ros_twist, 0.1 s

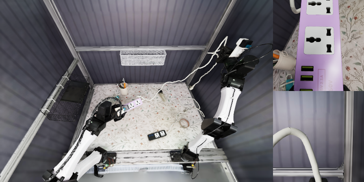R 481 -481 602, 95 2 30, 3 -100 -2, 8. L 263 138 276, 63 -55 -54, -77 -40 -49, 49. Camera -86 49 912, 63 -1 -78, -2 -100 -1

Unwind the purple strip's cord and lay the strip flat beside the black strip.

right_twist: {linear: {x: 0.001, y: -0.001, z: -0.004}, angular: {x: 0.00, y: 0.00, z: 0.00}}
right_gripper: {position: 0.000}
left_twist: {linear: {x: 0.002, y: -0.006, z: 0.012}, angular: {x: -0.03, y: -0.03, z: 0.01}}
left_gripper: {position: 0.010}
